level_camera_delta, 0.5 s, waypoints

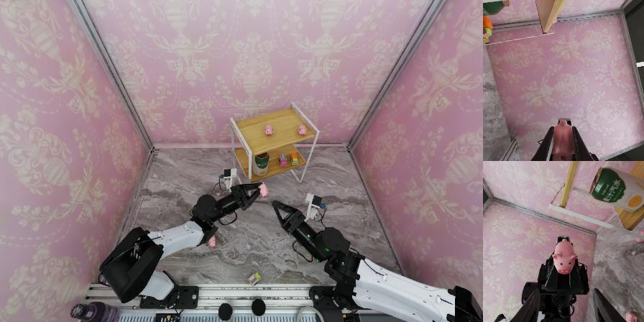R 109 617 314, -65 -7 76, 19 95 26, 54. L 56 608 381, 88 -24 40, -15 -96 -24, 19. Camera 906, -1 77 63, 100 1 0

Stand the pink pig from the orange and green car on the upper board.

R490495519498498516511 L500499500500500500481
